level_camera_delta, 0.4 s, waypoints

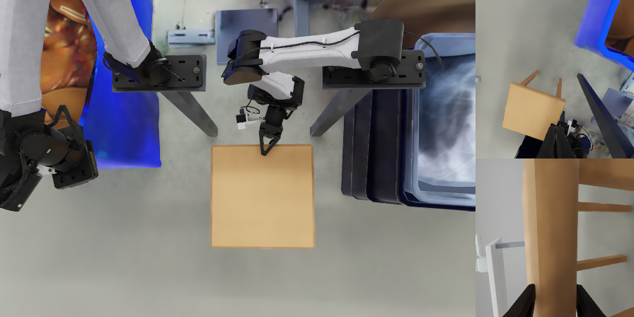R 3 1040 116, -30 32 -90, 1 94 33, 40. L -343 628 43, -9 99 -12, -32 8 94, 2. Camera 711, -8 99 8, 100 8 0

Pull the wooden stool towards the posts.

R476495548510503510460 L500500500500500500499
